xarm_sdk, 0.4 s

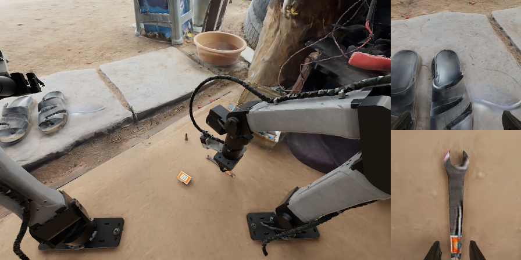R 186 -137 24, 0 0 -100, 74 -68 0, 30. L 423 565 173, 78 20 -59, 30 -95 7, 93. Camera -93 8 541, 65 -7 -75, -4 -100 5
right.set_servo_cartesian([185.6, -137.4, 24.0, -179.9, 0.0, 47.5])
right.set_gripper_position(273)
left.set_servo_cartesian([423.2, 564.8, 172.9, 172.8, -53.5, 23.3])
left.set_gripper_position(849)

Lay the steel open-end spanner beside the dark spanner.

right.set_servo_cartesian([230.8, -171.2, 85.1, -180.2, -1.8, 49.9])
right.set_gripper_position(276)
left.set_servo_cartesian([423.4, 564.8, 172.9, 172.9, -53.5, 23.2])
left.set_gripper_position(850)
